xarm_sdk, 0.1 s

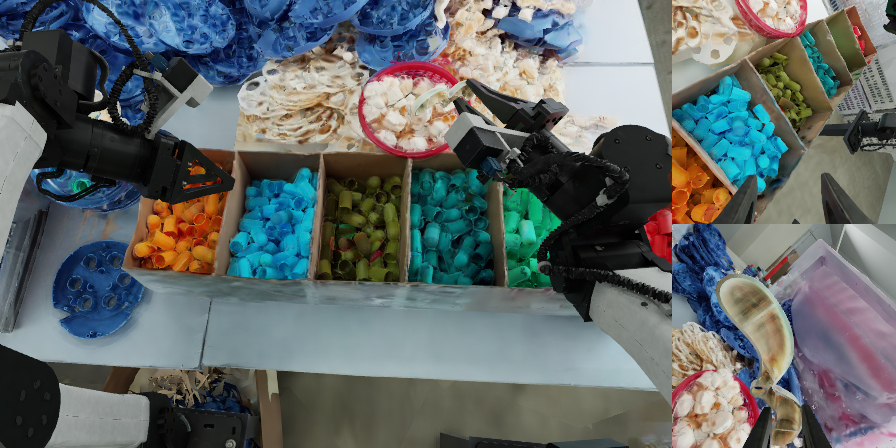R 400 -100 326, 74 68 0, 42 -45 79, 21. L 303 189 278, 14 -73 -67, -50 -63 59, 45. Camera 60 1 777, 36 7 -93, 9 -99 -4
right.set_servo_cartesian([400.1, -99.7, 326.4, 90.2, -37.9, 132.5])
right.set_gripper_position(192)
left.set_servo_cartesian([302.7, 188.9, 278.1, 138.9, -27.1, -16.8])
left.set_gripper_position(406)

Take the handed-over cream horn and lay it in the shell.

right.set_servo_cartesian([386.8, -90.8, 337.7, 84.3, -34.6, 137.2])
right.set_gripper_position(157)
left.set_servo_cartesian([288.4, 154.9, 311.5, 126.6, -24.3, -9.9])
left.set_gripper_position(414)
